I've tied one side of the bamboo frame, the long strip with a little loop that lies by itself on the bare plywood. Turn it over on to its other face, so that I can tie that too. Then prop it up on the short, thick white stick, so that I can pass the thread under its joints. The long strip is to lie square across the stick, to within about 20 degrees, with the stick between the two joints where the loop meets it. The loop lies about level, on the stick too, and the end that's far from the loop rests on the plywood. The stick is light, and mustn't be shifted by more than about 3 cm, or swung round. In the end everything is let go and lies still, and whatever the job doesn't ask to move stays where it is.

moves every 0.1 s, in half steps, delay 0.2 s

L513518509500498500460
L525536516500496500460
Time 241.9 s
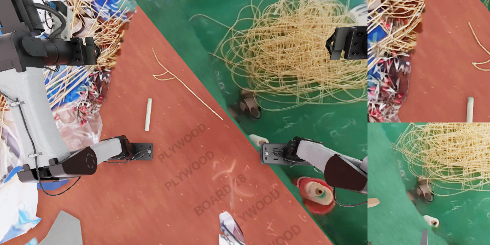C579 R587639325502586551600498500092 L408638328500591542600501497092

L538550522499488498463
L542552523499478498481
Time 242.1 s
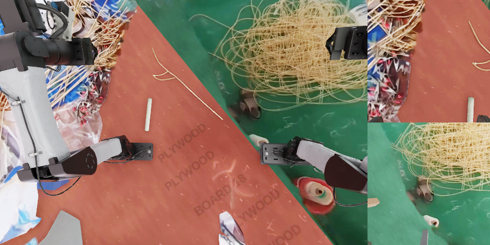C579 R587639325502586551600498500092 L410642330500591541600502496054

L544550523501470498491
L527530513502472499500
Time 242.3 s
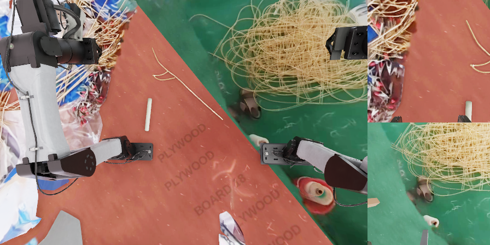C579 R587639325502586551600498500092 L415648333500592540600501497035

L523532516502470499500
L528538525502468499500
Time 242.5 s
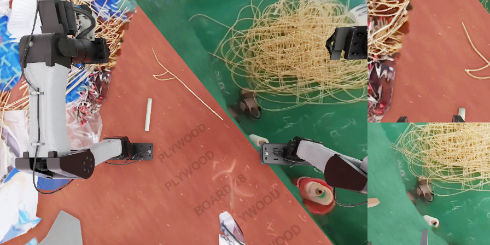C579 R587639325502586551600498500092 L419652334499592539600501502035

L540554530499466498500
L525544522498470499500
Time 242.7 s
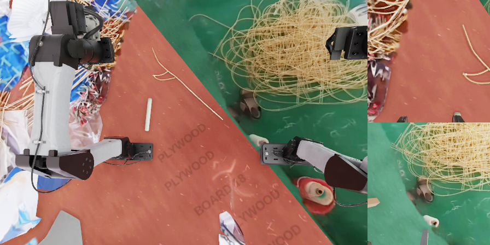C579 R587639325502586551600498500092 L421654336496592540600501507035

L525546522498470499500
L531546528500468500500
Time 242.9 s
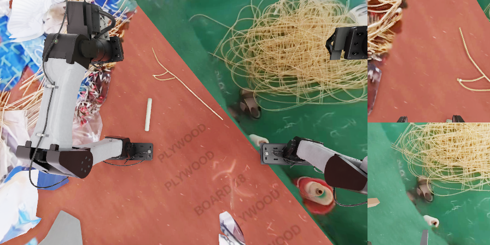C579 R587639325502586551600498500092 L425660337494593537599501513035

L541558534500468500500
L527546521498472501500
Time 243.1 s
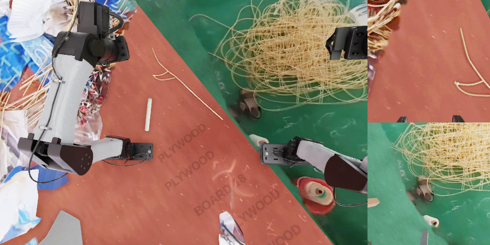C579 R587639325502586551600498500092 L427663339492592537598501518035

L525544522500470500500
L529544529502468499500
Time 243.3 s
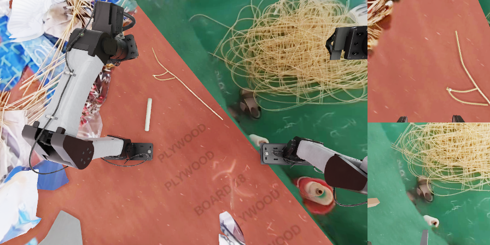C579 R587639325502586551600498500092 L430667341491593535598501522035

L541560532500466500500
L528546523500472500500
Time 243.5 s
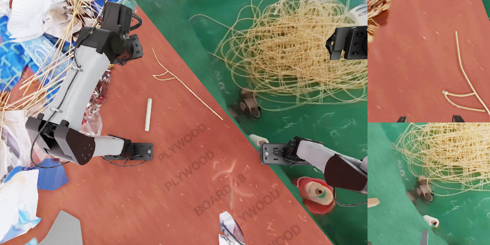C579 R587639325502586551600498500092 L433671343488593534596501529035

L526542524502470499500
L529544529504468499500
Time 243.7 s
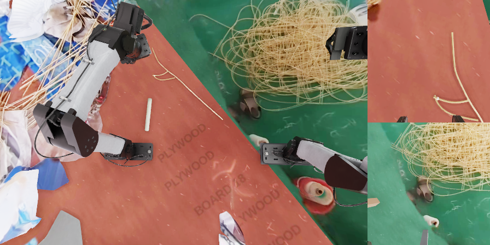C579 R587639325502586551600498500092 L437678345486594531594503535035

L539558534502466499500
L532538530504472499500
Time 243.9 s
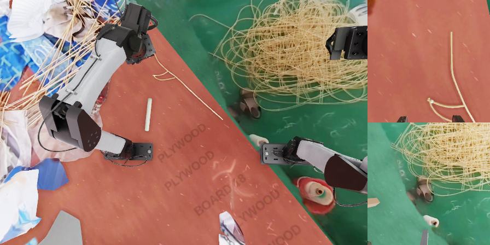C579 R587639325502586551600498500092 L439681346484594529591503540035

L528528533508470498500
L528520540512468497500
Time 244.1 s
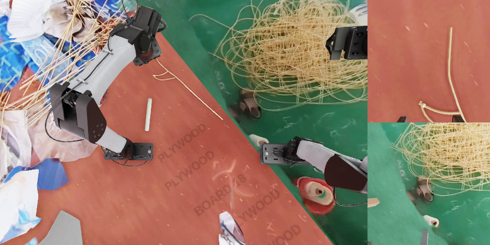C579 R587639325502586551600498500092 L441689346481595524589506546035

L528526540512468497500
L524526533508472498500
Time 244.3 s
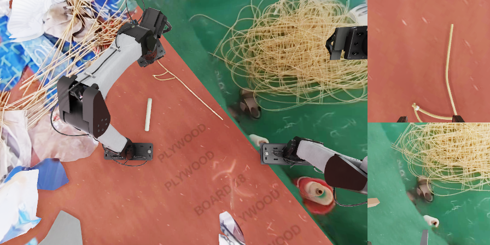C579 R587639325502586551600498500092 L443691347480595524586505551035

L522514531510476499500
L517506530510480499500
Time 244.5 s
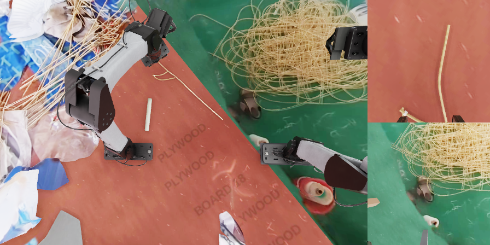C579 R587639325502586551600498500092 L444696348478595521582506557035

L514504527510484499500
L511504524510488499500
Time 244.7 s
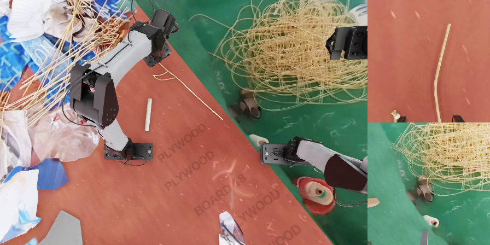C579 R587639325502586551600498500092 L445698349477595520580506560035

L511504524510490499500
L511504522508492500500
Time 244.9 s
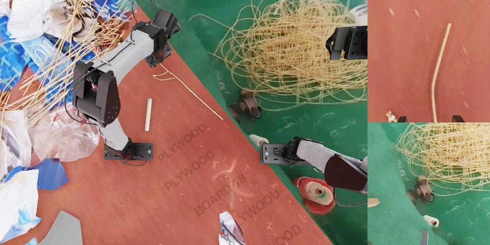C579 R587639325502586551600498500092 L446699349477595520578506563035

L510508520508492500500
L510508520508492500500
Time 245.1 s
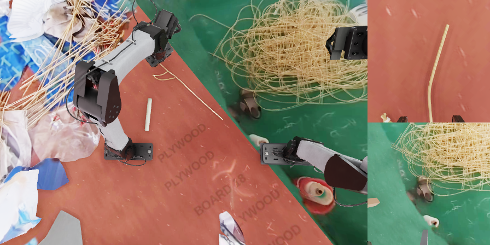C579 R587639325502586551600498500092 L446700349477595520577505564035

L509502516506494500500
L506500513505496503500
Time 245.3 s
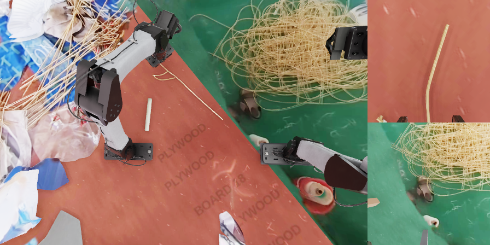C579 R587639325502586551600498500092 L446701350477595521576504565035

L506496515507496502500
L504494515507496502500
